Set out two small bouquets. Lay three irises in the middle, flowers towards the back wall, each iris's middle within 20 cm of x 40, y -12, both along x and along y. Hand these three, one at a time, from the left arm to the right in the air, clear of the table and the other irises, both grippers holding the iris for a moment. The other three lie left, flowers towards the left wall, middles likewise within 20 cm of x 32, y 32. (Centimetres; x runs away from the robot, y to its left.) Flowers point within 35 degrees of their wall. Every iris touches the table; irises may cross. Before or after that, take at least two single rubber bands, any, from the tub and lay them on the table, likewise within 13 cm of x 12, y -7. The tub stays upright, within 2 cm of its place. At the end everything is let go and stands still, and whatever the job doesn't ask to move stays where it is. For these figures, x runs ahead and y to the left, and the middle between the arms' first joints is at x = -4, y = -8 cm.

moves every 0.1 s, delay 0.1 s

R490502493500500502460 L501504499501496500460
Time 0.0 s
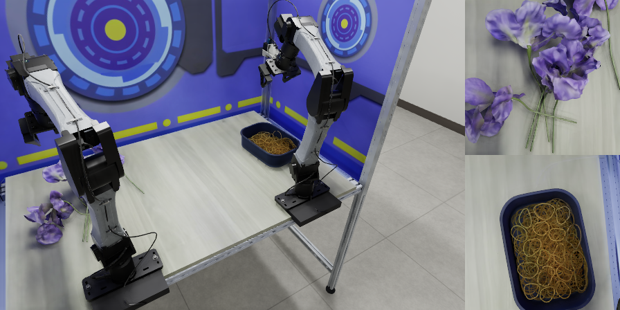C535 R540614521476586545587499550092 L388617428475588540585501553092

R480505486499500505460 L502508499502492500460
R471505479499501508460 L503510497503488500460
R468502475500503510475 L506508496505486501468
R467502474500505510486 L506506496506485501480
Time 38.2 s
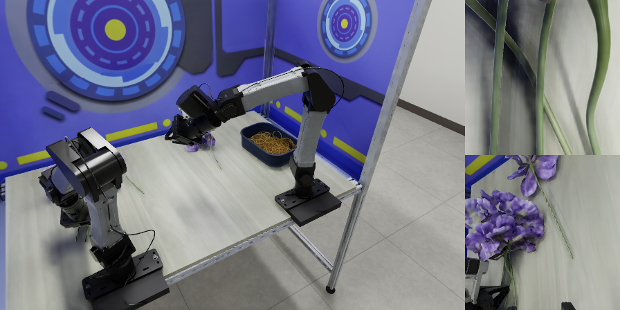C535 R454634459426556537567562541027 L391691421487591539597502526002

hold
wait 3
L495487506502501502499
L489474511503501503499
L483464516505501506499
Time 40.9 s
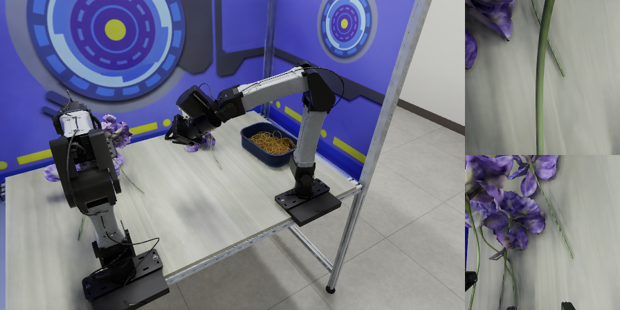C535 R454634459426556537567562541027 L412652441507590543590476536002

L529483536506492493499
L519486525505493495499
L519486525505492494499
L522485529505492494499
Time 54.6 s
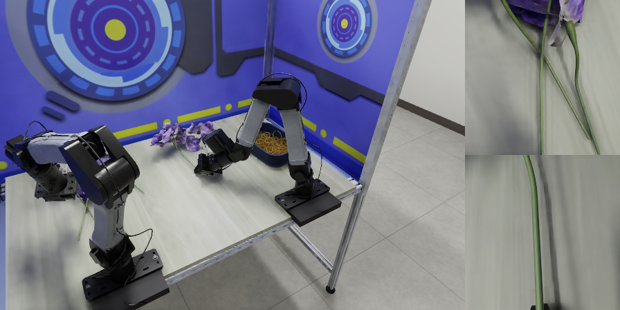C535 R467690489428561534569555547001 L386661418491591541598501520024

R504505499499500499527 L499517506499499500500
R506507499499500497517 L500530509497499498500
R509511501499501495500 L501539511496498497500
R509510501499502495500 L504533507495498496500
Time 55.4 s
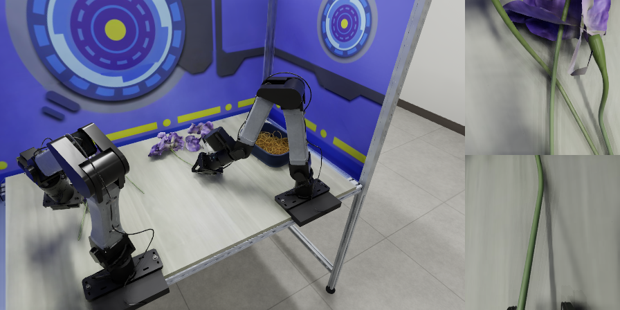C535 R469688487429562532569555547027 L383676423488590542598503521024

R503462492501502502500 L502532502495498498500
R498453492502503505500 L503531502495498498500
R488446489502503508500 L505528499495499497500
R481444486502503509500 L505523500495499498500
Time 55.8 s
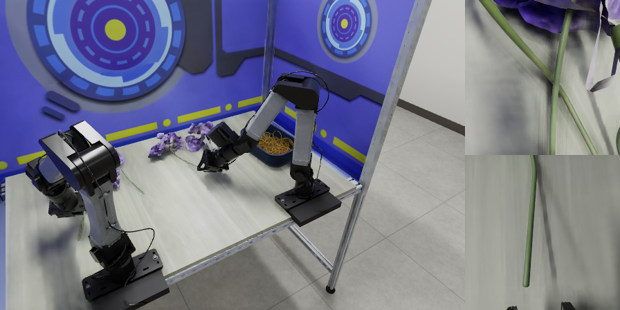C535 R474683484433567531572551546027 L383685425489591541598502522024

R476438485503504511500 L504521500496499498500
R478447491503504511500 L504517499496499498500
R479448491502505511500 L504512498496499498500
R479448488502505509500 L504508499496499498500
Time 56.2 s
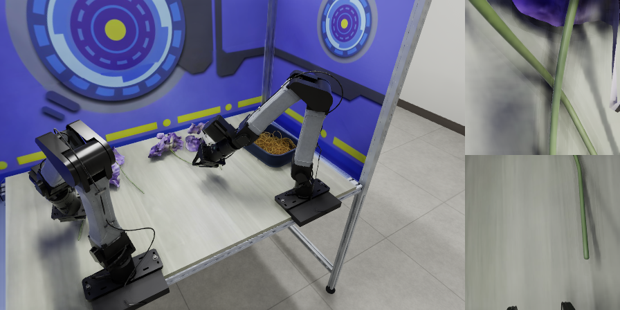C535 R470673478431566531571552547027 L383689425489591540598502522024

R476441483501505510500 L503507499496499499500
R477444489502505512500 L503507499496499499500
R479444489501506512500 L503507499496500499500
R481445486501506510500 L503507499497500499500
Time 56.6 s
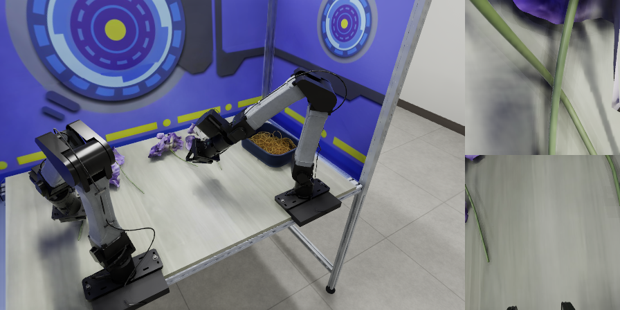C535 R466664473431565532571553546027 L384690425489591540597502522024

R478439481501505511500 L503507499497500499500
R480445487501505512500 L503507499497500499500
R483449488501506511500 L503507499497500498500
R486453488501506509500 L503507499497500498500
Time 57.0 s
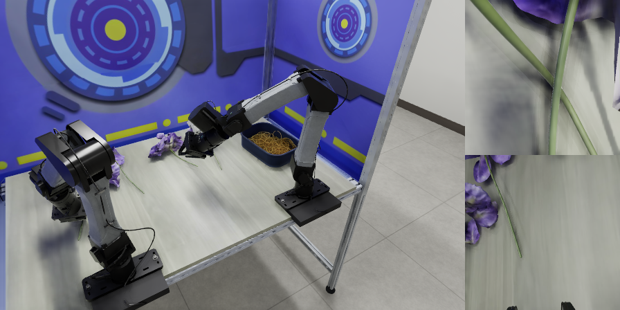C535 R461654467429562533570556545027 L384690425489591540597502522024

R484452487500505509500 L503505500497500499500
R484457489500505509500 L502504500
R487467493500504507500 L502504500
R490472493501504506500 L501504500
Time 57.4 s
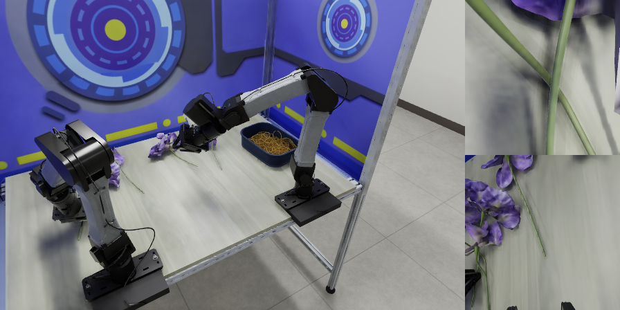C535 R458644463427560534568558544027 L384690425490592539598501522024

R491473494501504506500 L501504500
R491472494501503506500 L502504500
R491473495500503506500 L502503500
R492474495500503506500 L502504500
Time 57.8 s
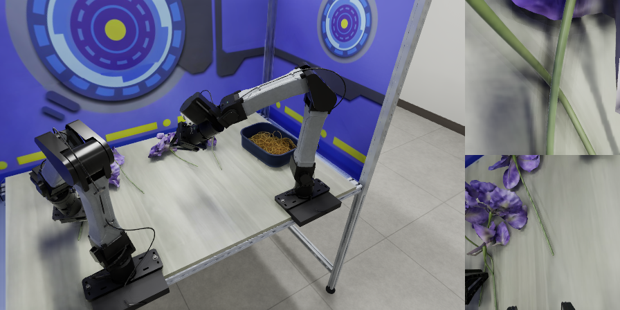C535 R457641461427559535569559543027 L384690425490592539598501522024

R492475494500503506500 L501503500
R492475494501503506500 L501504500
R493477495501503505500 L501503500
R494479497501503505500 L501503500
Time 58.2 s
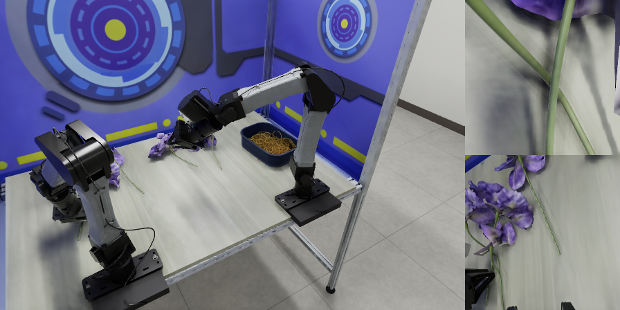C535 R456639459427559535568559543027 L384690425490592539598501522024

R495481498500502505500 L501503500
R495481499500502505500 L501503500
R496482498500502505500 L501504500
R495482498500502505500 L501503500
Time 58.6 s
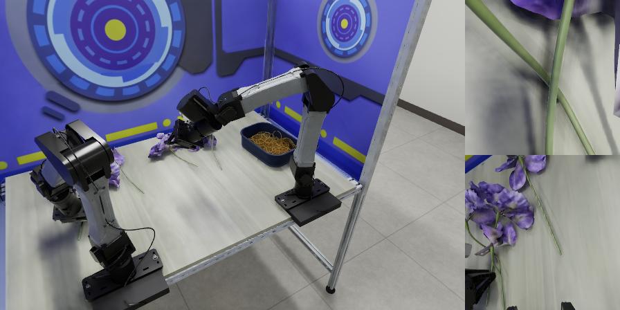C535 R455639459427559535569559542027 L384691425490592538598501522024

R495482498500502505500 L501502500
R495482498501502505500 L501502500
R495482498501502505500
R496482498501502505500 L500502500
R496482498501502505500 L500502500
R495481498500502505500 L501502500
R495482498500502505500
R495482498500502505500 L500502500
R495482498501502505500 L500502500
R495482498501502505500 L501502500
R495482498501502505500 L501502500
R495482498501501505500 L500502500
R496482498500501505500 L500502500
R497485499500501505500 L501502500
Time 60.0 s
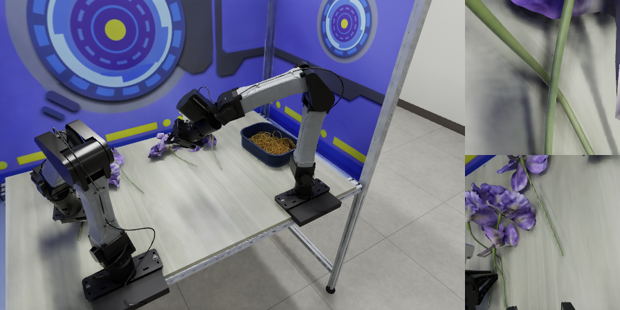C535 R455638459427558536568559542027 L384691425490592538597501522024

R497486499500501504500
R497486499500501504500
R497486499500501504500 L501502500
R497486499500501504500 L501502500
R497486499500501504500 L500502500
R497486499500501504500 L501502500
R497486499500501504500 L501502500498500500476
R498489499500501503500 L501502500498500500476
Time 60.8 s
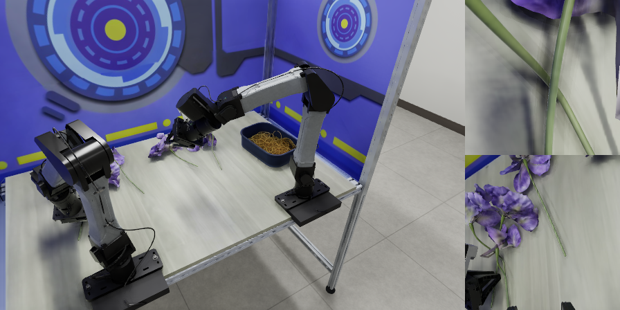C535 R454637459427557536568560542027 L384691425490592538597502522016

R500493499 L501502500499500499493
R500496500 L501502499
R501497500 L501502499
R501497500 L501502499
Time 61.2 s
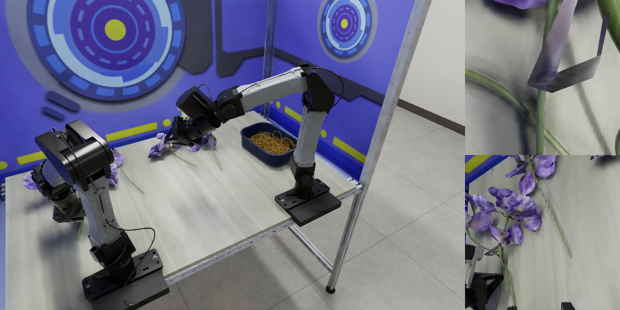C535 R454635459426556536567561542027 L384691425489592538597502522002

R501497500 L501502499
R501497500 L501502499
R501497500 L495489504501500501499
R500497500 L488476509502500503499
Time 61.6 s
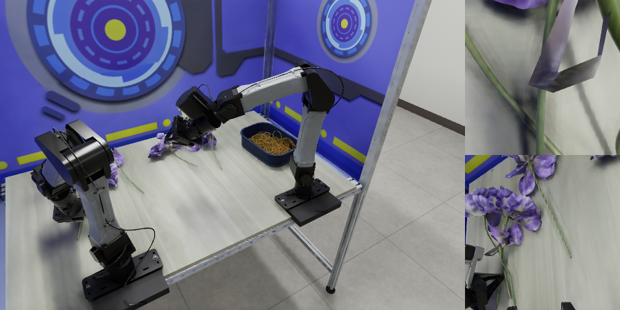C535 R454635459426556536567561542027 L384691425490592538597502522002

R500497500 L482466515504500505499
R500497500 L482458514505500506499
R501498500 L487453510504500505499
R501498500 L492447506504500504499
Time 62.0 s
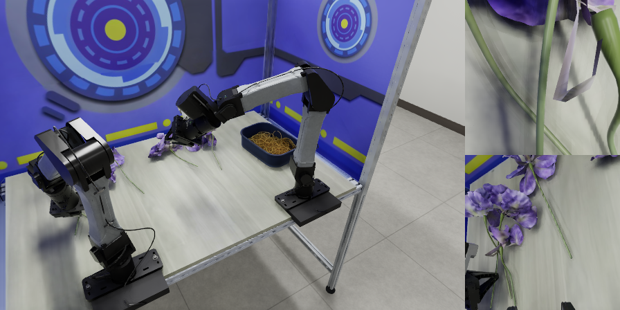C535 R454635459426556537567562542027 L383685425492593536597499522002

L492442506505500504499
L492443506505499504499
L495443508506498503499
L498442508507498501499
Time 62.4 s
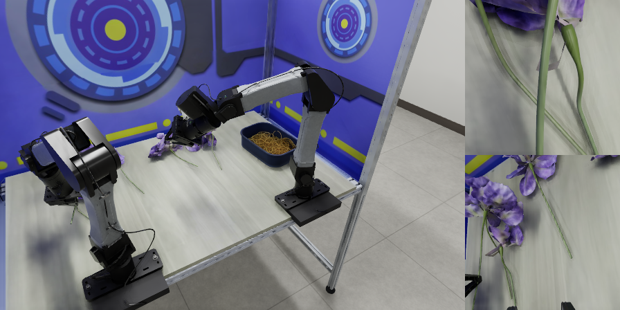C535 R454635459426556537567562542027 L385672424495594533597497523002

L500443508508497500499
L508447516509495499499
R500498500 L516452522510494497499
R501498500 L517460521510494497499
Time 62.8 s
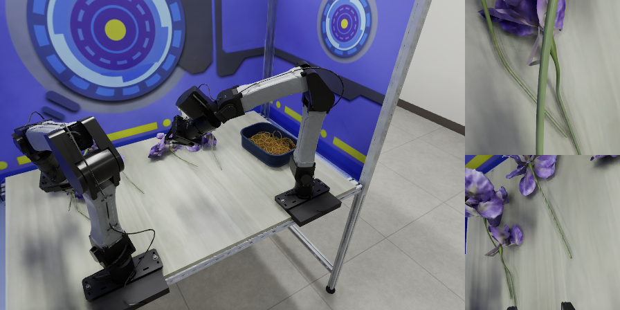C535 R454635459426556537567561542027 L387660425499594534596492526002

R500498500 L521468525510493496499
L527473529509493495499
R500498500 L533475532509493494499
L533475533509491494499
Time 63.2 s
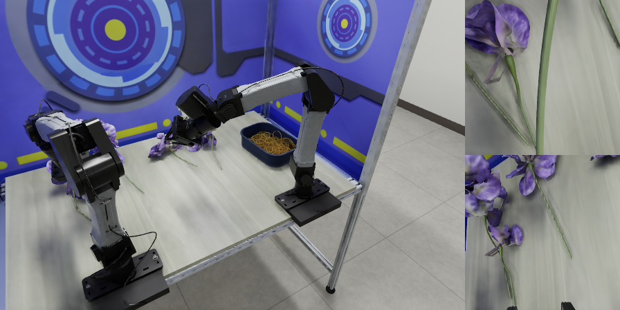C535 R454635459426556537567561542027 L396655432503593537594485529002

R500498500 L532475534510490494499
L532476534509490493499
L521478525508491495499
L521478525508491495499
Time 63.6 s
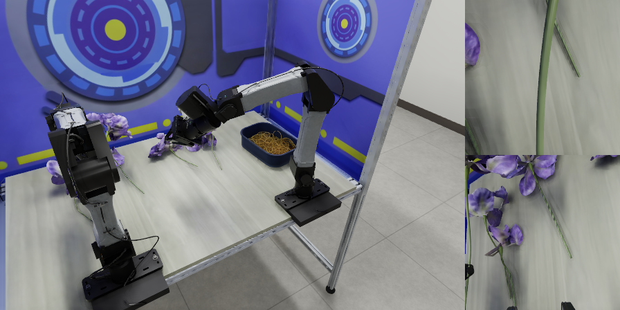C535 R454635459426556537567561542027 L407653441508591540591477534002

L524478529508492494499
L531478533509492493499
L521480526507493495499
L522483525506492494499
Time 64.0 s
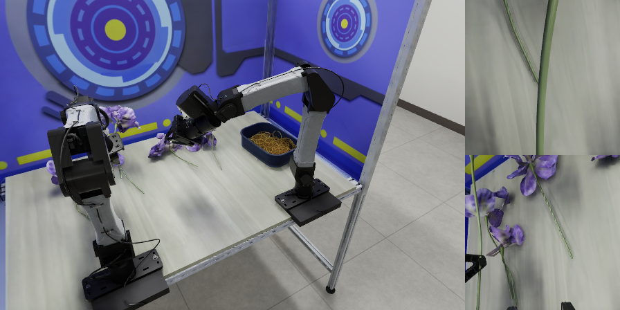C535 R454634459426556537567562542027 L416651449511589544588470538002

L524483528506492494499
L530482533506492493499
L520484525505492495499
L518484524505492495499
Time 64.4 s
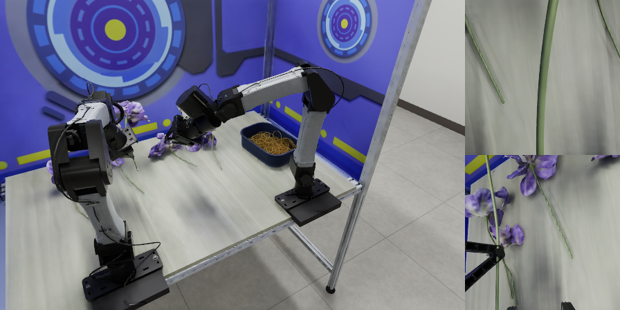C535 R454634459426556537567562542027 L426650457515587547584463541002

L517484524505492496499
L519483525506493496499
L516484522505493496499
L510484518505494497499
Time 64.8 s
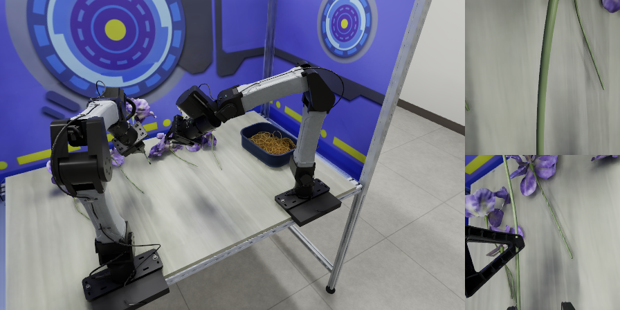C535 R454634459426556537567562542027 L433649462518585549579458544002

L508484517505495498499
L507484516506496499499
L507484515506497499499
L506484514505497499499
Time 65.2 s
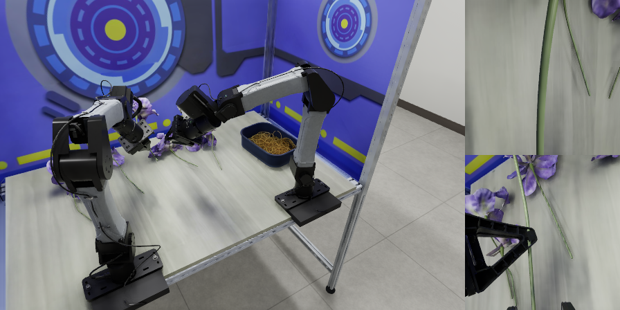C535 R454634459426556537567562542027 L437649465519584550576455547002

L505484514505498500499
L505484515506498500499
L505484514506498500499
L503484512506498500499
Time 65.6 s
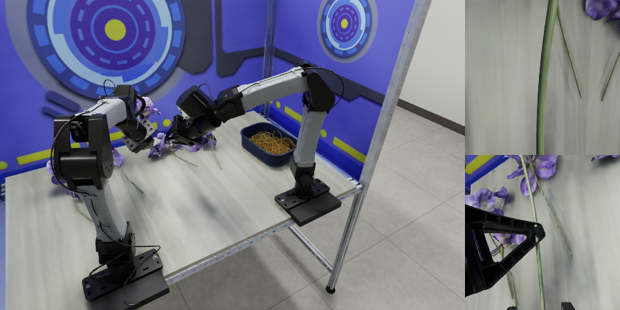C535 R454634459426556537567562542027 L439649467519584551574454548002

L501485510505498501499
L499485509505499501499
L499485509505499501499
L499485509505500501499
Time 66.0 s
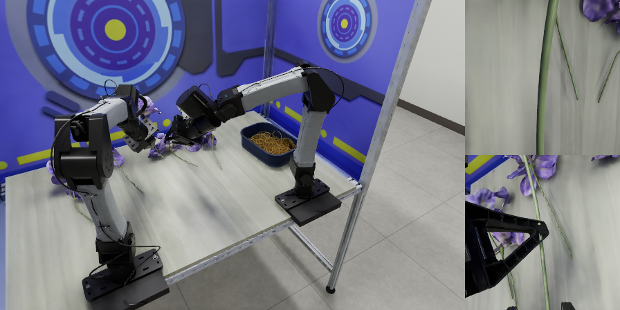C535 R454634459426556537567562542027 L440648468519584551573453549002

L499485509505500502499
L499485508505500502499
L499485508505500502499
L499485508505500501499
L499485508505500501499
L499485508505500501499
L499485508505500502499
L499485508505500502499
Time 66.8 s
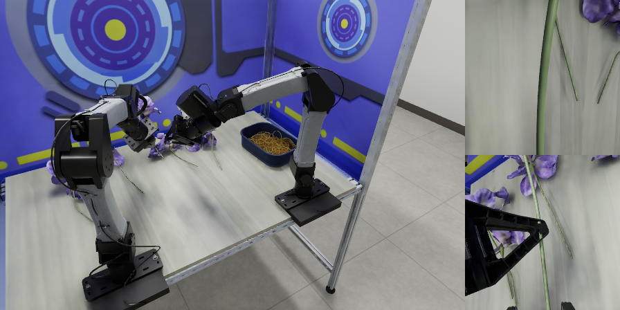C535 R454634459426556537567562542027 L440648469519583552573453549002

L499488506504500501499
L500491504504500501499
L500491504503500501499
L500491504503500501499
L500491504503500501499
L500491504503500501499
L500491504503500501499
L500491504503500501499
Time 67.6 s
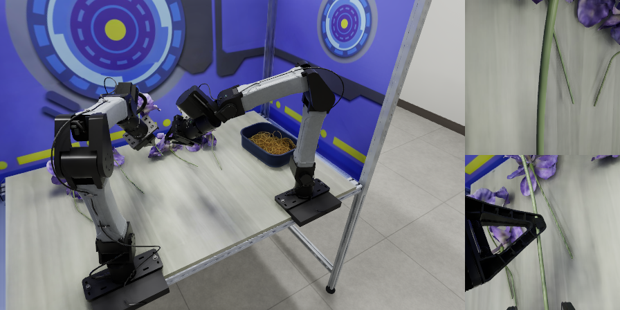C535 R454634459426556537567562542027 L439647469519583553573452548002

L500493503503500501499
L499495502
L499496501
L500497500
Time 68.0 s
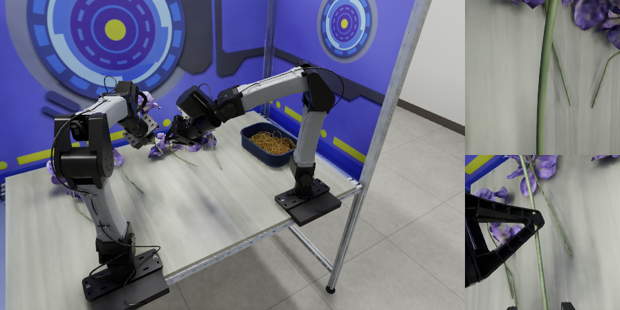C535 R454634459426556537567562542027 L439646470519582554574452548002

L500496501
L506493499500501499499
L512488499498503498499
L518484498496504497499
L521483500496504497499
L523483501495504496499
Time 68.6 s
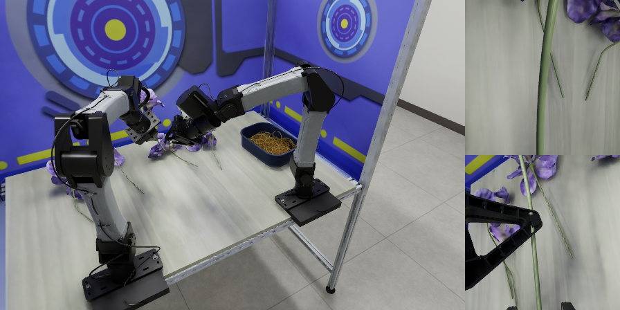C535 R454634459426556537567562542027 L443641470520584551575453547002

L523483502496503496499
L518486504497502496499
L514489503498501497499
L508495502
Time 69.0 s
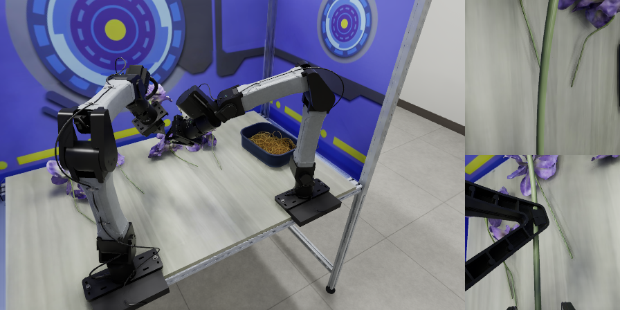C535 R454634459426556537567562542027 L449636471524585547575453546002

L505498500
R500500500500500500473 L503501499
R500500500500500500473 L502502499
R500500500500500500492 L502502499
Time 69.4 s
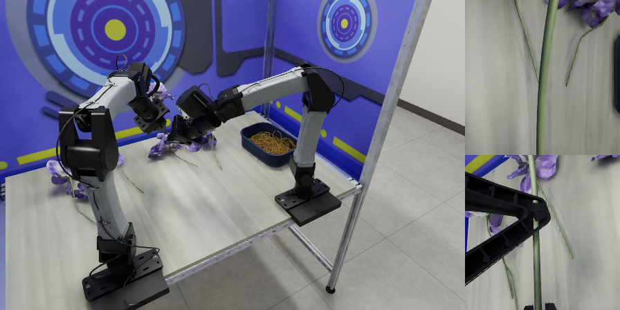C535 R454634459426556536567562541005 L450634471524585547575453546002

L502502499
L502502499
L502502498
L502502499
L502502498
L502502498
L502502499
L502502499499501499523
L502502499499501499523
L502502499499500499515
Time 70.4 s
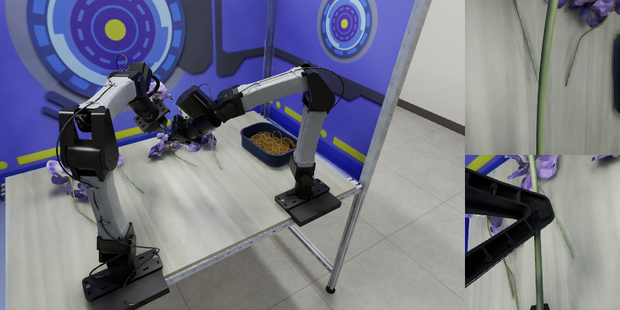C535 R454634459426556537567562541002 L450634471524585547575453546016

L502502499
L502502499
L501502499
L497495494
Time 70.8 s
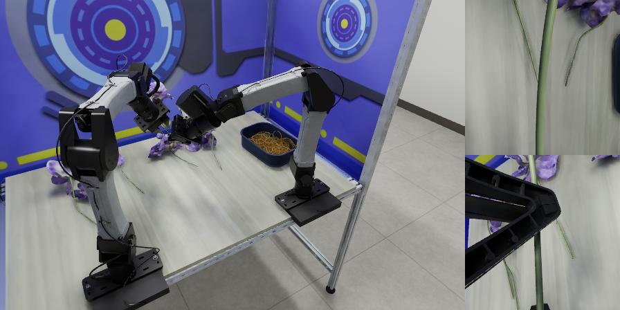C535 R454634459426556537567562541002 L450634471524585547575453547023

L492488490
L482485483499499501500
L474483479500498503500
R498507505501499500499 L464490475501496505500
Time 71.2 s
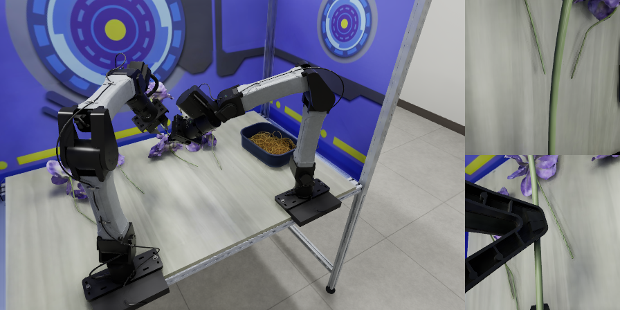C535 R454634458425556536567562541002 L449634467524587543575455549024

R496512512 L459495474502495508500
R495518515502499499499 L459504473500494509500
R496533519503497496499 L461518471496494510500
R494541519503495495499 L461525471494494510500
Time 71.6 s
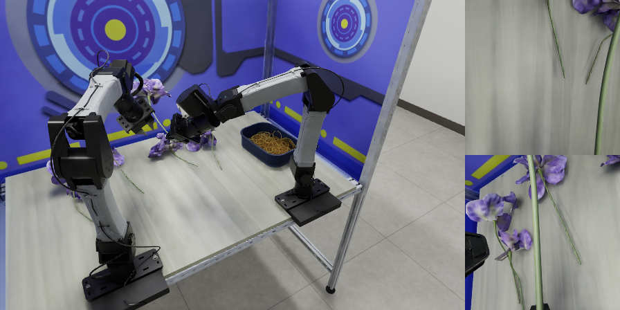C535 R452633461423552537564565542002 L439631461517587546574458553024

R494549519503493493499 L459526470495493510500
R495545512502494492499 L469519476496495508500
R496551509502493491499 L469518477497496509500
R495553509502492493499 L467520475497495509500
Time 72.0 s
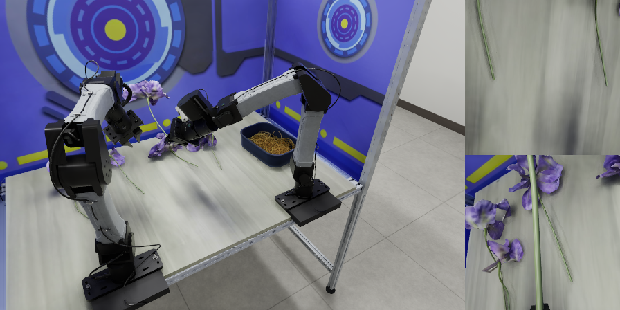C535 R449640467422550537562563546002 L429637454507590542573467560024

R497560512502492492499 L462524471496494510500
R500554508501493491499 L470518476496495509500
R501554504501492491499 L471518476496496509500
R501554502501492493499 L468520474496495509500
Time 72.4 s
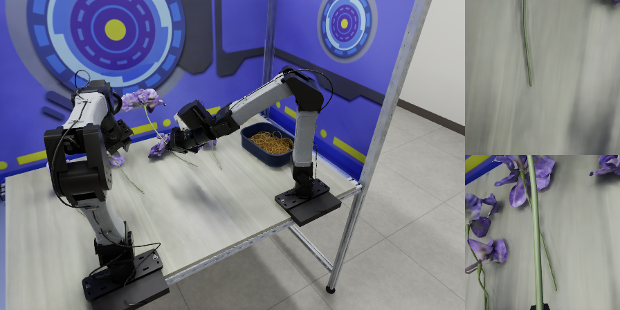C535 R447650470421550534561561551002 L420642448497592540571474565024

R502562503502492492499 L462524470495493510500
R505556502501493491499 L471519476496495508500
R506554501501494492499 L472519475495496508500
R505552501501494494499 L469521473495495509500
